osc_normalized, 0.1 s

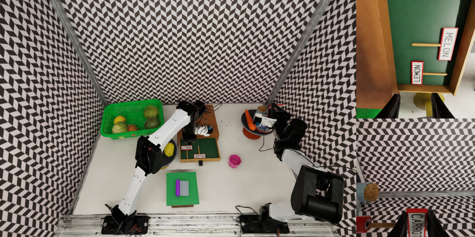R 446 -392 280, 100 2 2, -2 0 100, 25. L 368 10 134, 4 -4 -100, -100 -5 -4, 41. Camera -111 55 892, 63 1 -77, 0 -100 -2

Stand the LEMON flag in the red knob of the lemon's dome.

[0.001, 0.001, -0.016, 0.000, 0.000, 0.000, 1.00, 0.000, 0.000, 0.000, 0.000, 0.000, 0.000, 0.13]
